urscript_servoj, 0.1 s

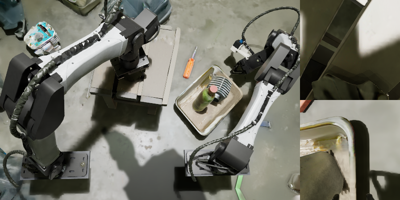R joints -33 174 136 -72 -24 -69, 400 -438 87, -5 51 -86, 51 -73 -46, 29. L joints -40 112 89 -65 -1 -63, 290 20 342, 4 -1 -100, 39 -92 2, 59. Camera -13 -9 1036, 28 -4 -96, -2 -100 4
servoj([-0.5736, 3.0398, 2.3696, -1.2534, -0.4176, -1.1962]) # right
rq_move(177) # right
servoj([-0.7054, 1.9517, 1.5530, -1.1362, -0.0221, -1.1042]) # left
rq_move(94) # left

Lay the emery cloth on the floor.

rq_move(178) # right
servoj([-0.6761, 1.7876, 1.5029, -1.2020, -0.0861, -1.0516]) # left
rq_move(112) # left
